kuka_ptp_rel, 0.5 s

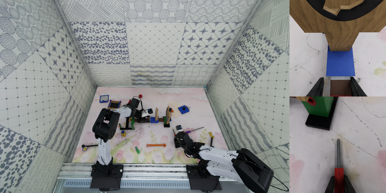R joints 41 67 12 2 18 23, 218 -175 15, 62 16 -77, 24 -97 -1, 13. L joints -22 115 69 -19 41 57, 355 39 46, 2 -75 -67, -100 -2 0, 42. Camera -95 65 906, 62 1 -78, 1 -100 0

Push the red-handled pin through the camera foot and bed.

R: PTP_REL {A1 3.56, A2 -5.05, A3 3.60, A4 -5.43, A5 -3.00, A6 11.64}
R: GRIP(0.0)
L: PTP_REL {A1 -0.38, A2 -5.36, A3 3.81, A4 -10.60, A5 -2.60, A6 1.03}
L: GRIP(42.0)
